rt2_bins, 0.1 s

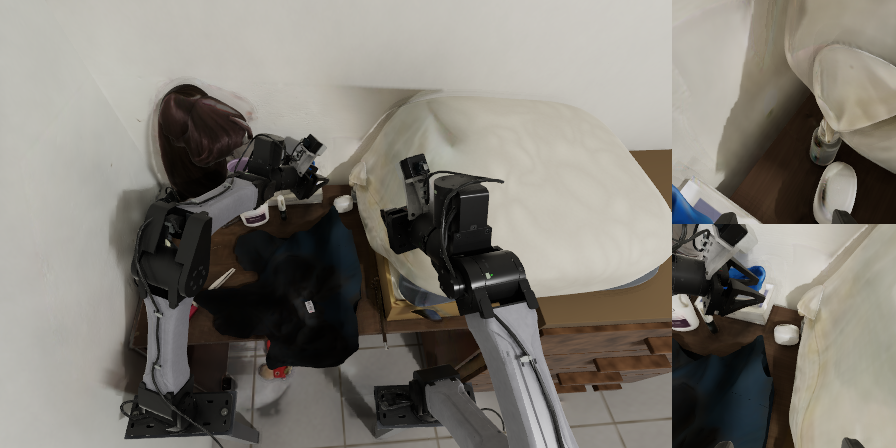R 276 -178 326, 80 27 -54, 31 -95 0, 49. L 528 -37 133, 50 -71 -50, -82 -57 -1, 45. Camera -95 -48 849, 55 -3 -83, -4 -100 1

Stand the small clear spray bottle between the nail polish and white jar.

0 128 128 129 128 128 127 116 128 128 128 128 128 128 133
